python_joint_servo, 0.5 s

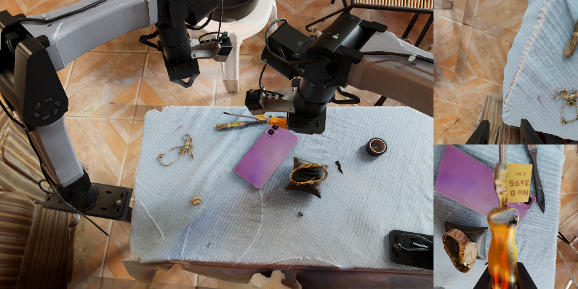R joints 58 113 103 -77 0 -32, 203 -73 129, 1 4 -100, 100 0 1, 22. L joints -35 111 96 -75 1 30, 300 193 109, 0 0 -100, -91 -42 0, 33. Camera -86 5 718, 35 13 -93, 16 -98 -8
right.servo_j([1.013, 1.964, 1.794, -1.348, 0.005, -0.562])
right.gripper.move(0.022)
left.servo_j([-0.613, 1.934, 1.670, -1.304, 0.011, 0.524])
left.gripper.move(0.033)

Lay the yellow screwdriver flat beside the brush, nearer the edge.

right.servo_j([0.821, 2.228, 2.063, -1.358, 0.011, -0.881])
right.gripper.move(0.011)
